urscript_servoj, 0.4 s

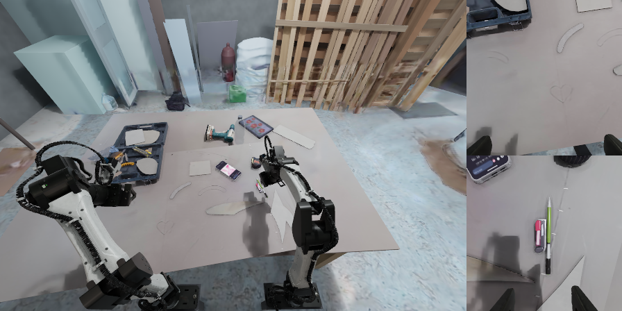R joints 5 110 93 -52 -7 -16, 446 -176 133, 35 14 -93, 37 -93 0, 49. L joints 42 88 115 -95 19 39, 253 383 334, 48 -1 -88, -2 -100 0, 94. Camera -60 -2 872, 68 -1 -74, -1 -100 0
servoj([0.0810, 1.9114, 1.6234, -0.9104, -0.1154, -0.2806]) # right
rq_move(123) # right
servoj([0.7298, 1.5403, 2.0072, -1.6537, 0.3295, 0.6808]) # left
rq_move(0) # left

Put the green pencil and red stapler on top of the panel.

servoj([0.0809, 1.9186, 1.6277, -0.9150, -0.1156, -0.2783]) # right
rq_move(122) # right
